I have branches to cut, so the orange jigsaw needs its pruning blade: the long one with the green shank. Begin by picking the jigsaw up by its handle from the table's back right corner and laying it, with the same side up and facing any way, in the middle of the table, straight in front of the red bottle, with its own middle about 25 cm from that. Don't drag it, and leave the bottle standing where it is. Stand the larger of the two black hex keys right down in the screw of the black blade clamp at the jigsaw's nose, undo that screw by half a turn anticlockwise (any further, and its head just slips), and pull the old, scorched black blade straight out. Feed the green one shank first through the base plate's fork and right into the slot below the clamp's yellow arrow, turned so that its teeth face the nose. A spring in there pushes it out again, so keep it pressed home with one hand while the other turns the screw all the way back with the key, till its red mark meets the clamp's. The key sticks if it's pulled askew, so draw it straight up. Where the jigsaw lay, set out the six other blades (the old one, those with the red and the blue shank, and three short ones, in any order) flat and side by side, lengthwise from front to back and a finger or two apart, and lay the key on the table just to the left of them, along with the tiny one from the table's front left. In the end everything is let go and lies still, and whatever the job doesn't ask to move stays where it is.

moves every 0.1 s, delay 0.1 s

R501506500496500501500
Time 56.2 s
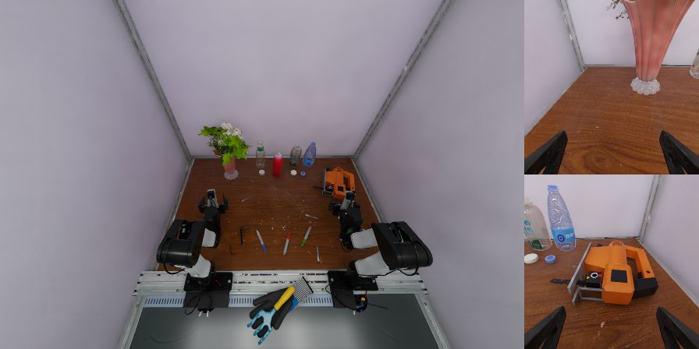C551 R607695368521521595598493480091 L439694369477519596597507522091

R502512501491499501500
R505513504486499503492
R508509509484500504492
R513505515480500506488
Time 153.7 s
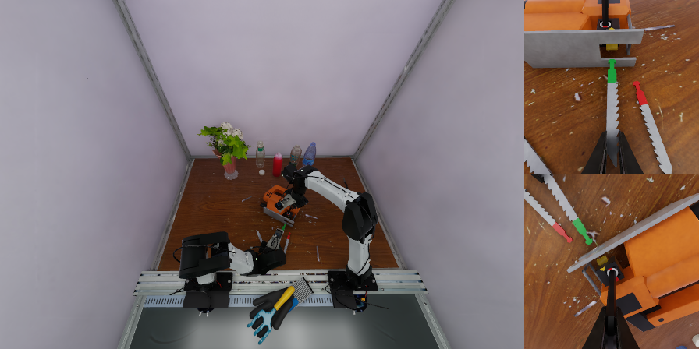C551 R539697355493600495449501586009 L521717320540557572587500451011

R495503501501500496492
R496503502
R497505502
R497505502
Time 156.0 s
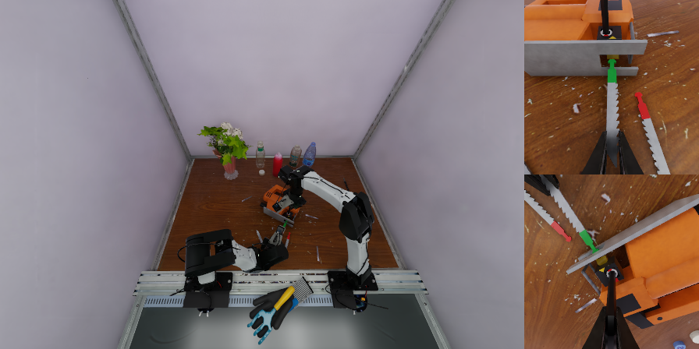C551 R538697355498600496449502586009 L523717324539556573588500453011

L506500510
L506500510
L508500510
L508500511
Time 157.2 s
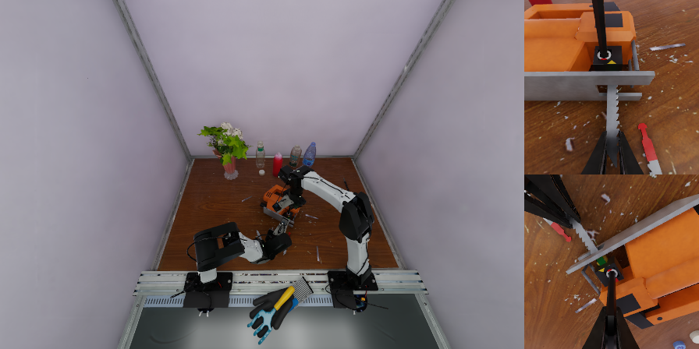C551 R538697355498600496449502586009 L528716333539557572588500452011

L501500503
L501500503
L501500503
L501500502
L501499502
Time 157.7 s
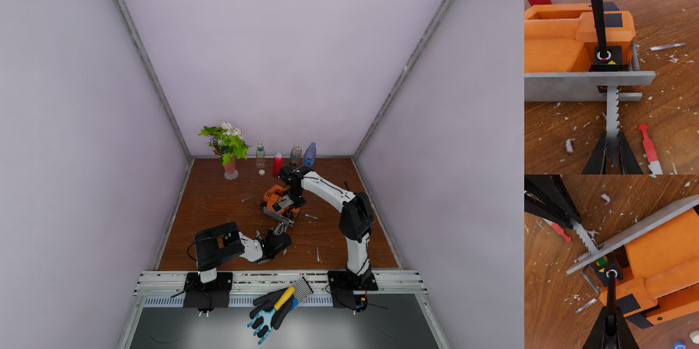C551 R538697355498600496449502586009 L528716333539557572588501452011

L501499502
L501499502
L501499502
L501499502
L501499502
L501499502
L501499502
R500500500499504500493 L501499502
R500500499499509500493 L501499502
R500500499499518499493 L501499502
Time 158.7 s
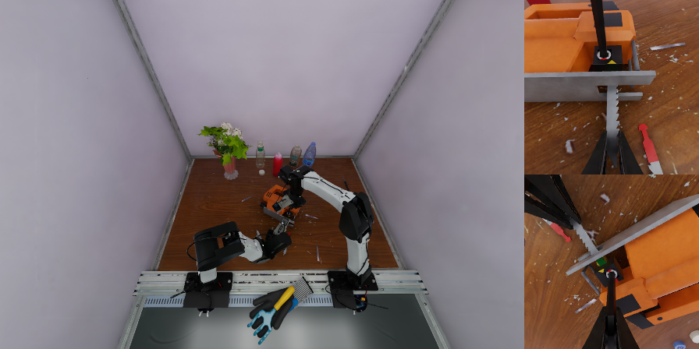C551 R538697355498600496450502586009 L528717333540557572587501451011

R500500499499526499493
R501500499499538499493 L501499501
R501500499499546499493 L501499502
R500500498499554498493
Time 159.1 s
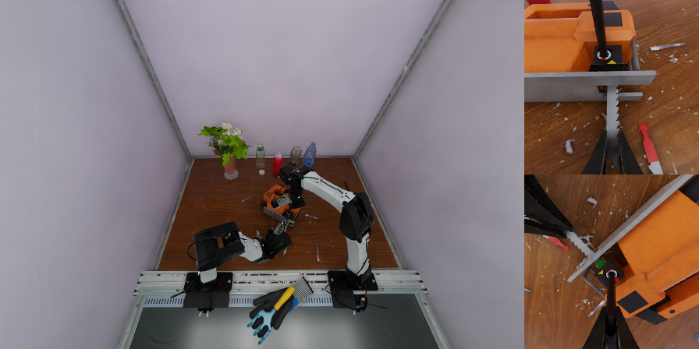C551 R539697355498600496472504596009 L528717333540557572587501451011

R500500498499560498493 L501499501
R500500498499563498493
R500500498500564498493 L501499502
R499500498500564497493 L501499502
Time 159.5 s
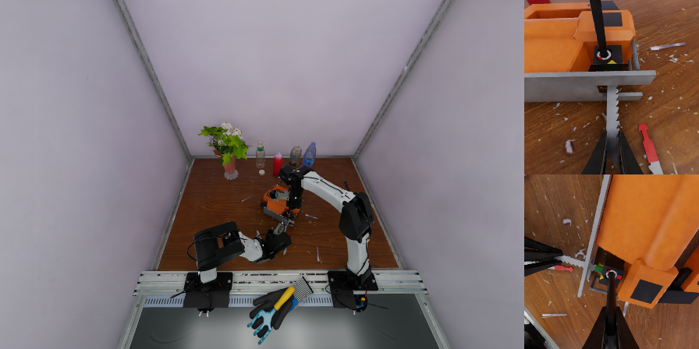C551 R539697354498600495527506596009 L528717333540557572587501451011

R499500498501564497493 L501499501
R499500498501564497493 L501499501
R499500499502564496493 L501499501
R499500499502564496493 L501499501
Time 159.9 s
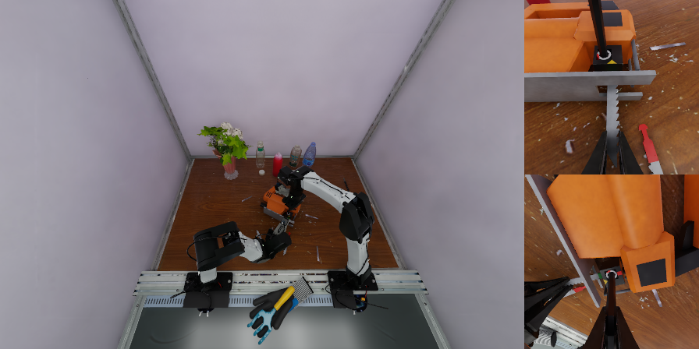C551 R539697353498600495577505563009 L528717333540557572587501451011

R499500499502564496493 L501499501
R499501500503564496493 L501499501
R499500500503564496493 L501499501
R500500500503563496493 L501499501
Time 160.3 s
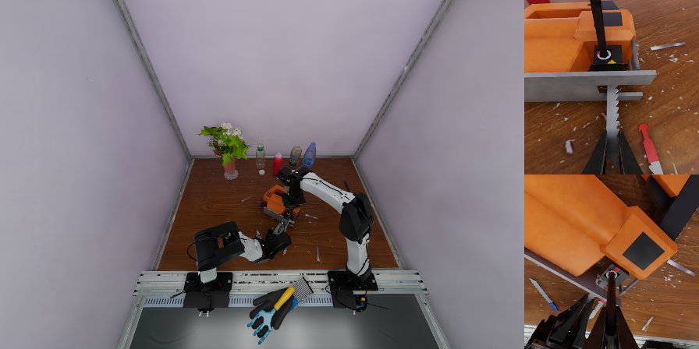C551 R538697352498600496600502508009 L528717333540557572587501451011

R500501501503563496493 L501499501
R500501501503559496493 L501499501
R501500501503555496493 L501499501
R501500501503548497493 L501499501
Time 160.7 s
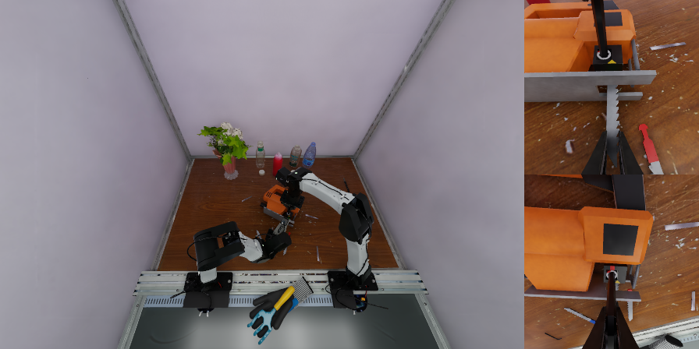C551 R537697351499600497587500451009 L528717333540557572587501451011

R502500501502543497493 L501499501
R502500501502538497493 L501499501
R502500501502534497493 L501499501
R502500501502529496493 L501499501
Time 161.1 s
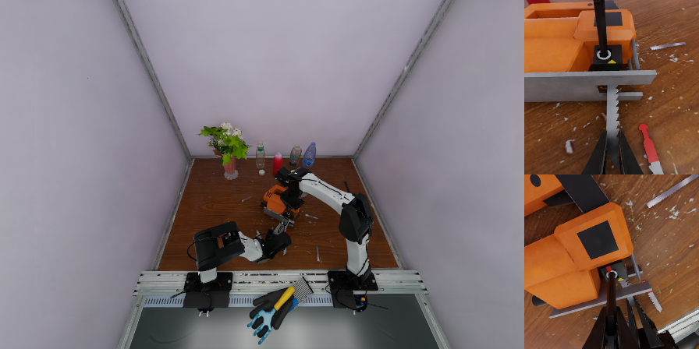C551 R536697352498600498561499420009 L528717333540557572587501451011

R502500500502525496493 L501499501
R502500500502518496493 L501498501
R502500501502512497493 L501499501
R502500501502507497493 L501499501
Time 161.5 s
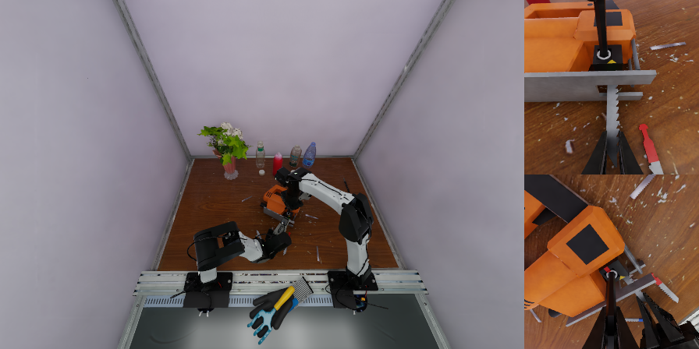C551 R536697352499600499542499409009 L528717333540557572587501451011

R502500501502505497493 L501499501
R502500501502505497493 L501498501
R502500501502504497492 L501498501
R502500501502503497492 L501498501
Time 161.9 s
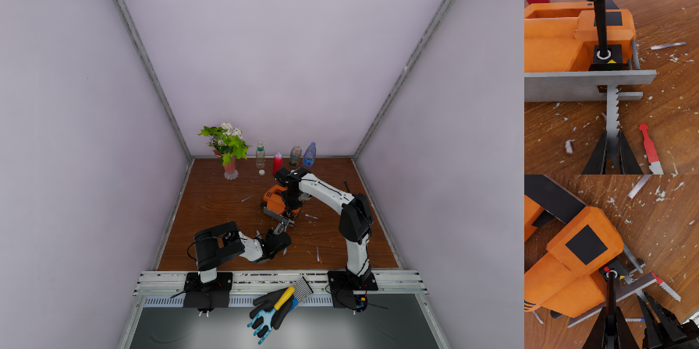C551 R535697352499600499539499408009 L528717333540557572587501451011

R502500501501502498493 L501498501
R502500501501496498492 L501498501
R503500501501489499492 L501498501
R503500501501489499492 L501498501
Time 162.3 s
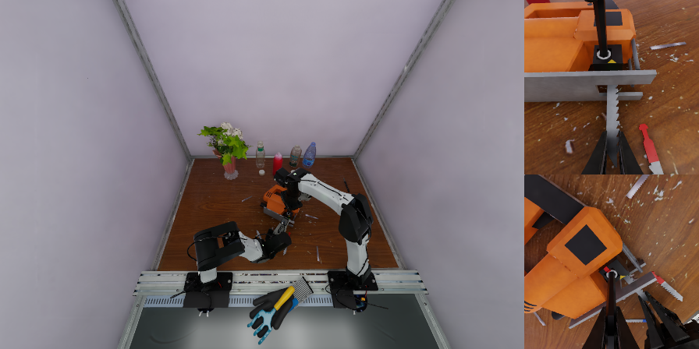C551 R535697352500600500538500407009 L528717333540557572587501451011

R503500501501490499492 L501498501
R503500501501491499492 L501498501
R503500501501492499492 L501498501
R503500501500494499492 L501498501
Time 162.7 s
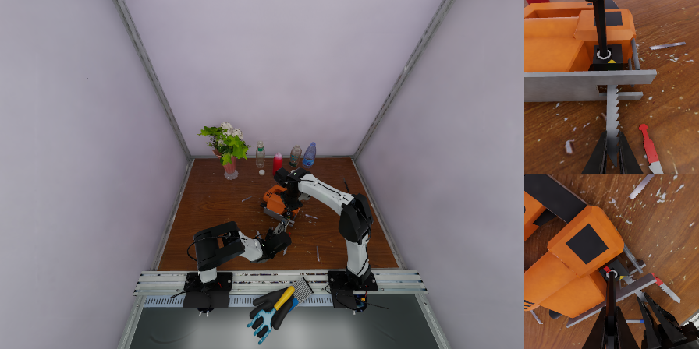C551 R535697351500600500542500409009 L528717333540558572587500451011

R503500500500496499492
R503500500 L501498501
R502500501
R502500501
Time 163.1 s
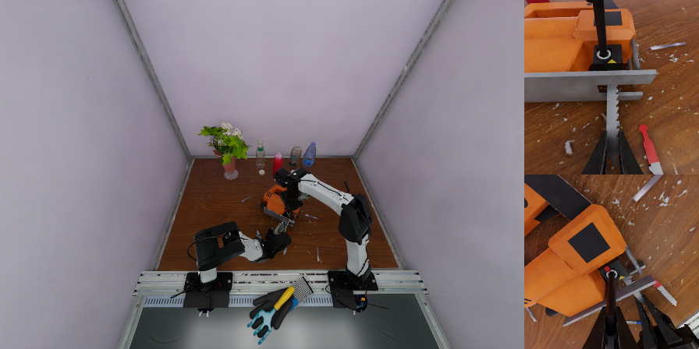C551 R535697352500600500546500411009 L528717333540558571587500451011

R502500501
R502500501
R502500501
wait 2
L500499500501499500509
hold
L499499499501499500514
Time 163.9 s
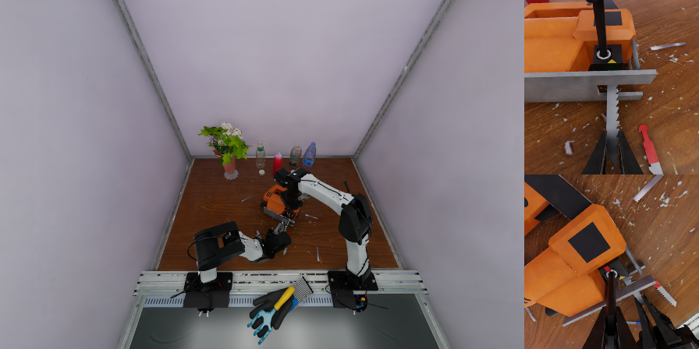C551 R535697352500600500547500412009 L528717333540557571587500451011

L498499498501499500511
L497501497500500500510
L493506494499500503500
R501500500500500500528 L492508493498500504500
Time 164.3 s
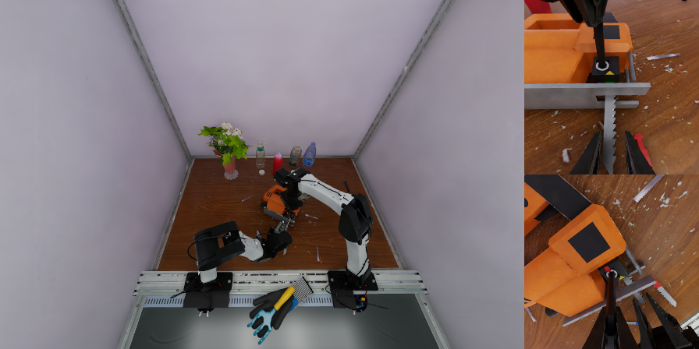C551 R535697352501600500547500412009 L530714335541554573588498452024

R500500500500500500528 L491509493498500504500
R501500499500500499521 L491509493498501504500
R502500498 L491509492498501504500
R503500498 L491509493498501504500
